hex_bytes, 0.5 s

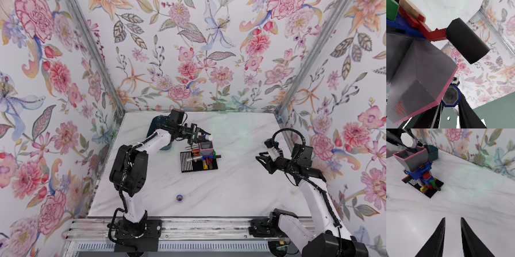R 327 695 395, -52 57 64, 78 0 63, 27. L 77 659 484, 96 29 -1, 21 -65 73, 29. Camera 882, 1 77 63, 100 -1 0

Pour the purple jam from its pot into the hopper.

800800800800800800B5A6FF835829924A2FA08FFF
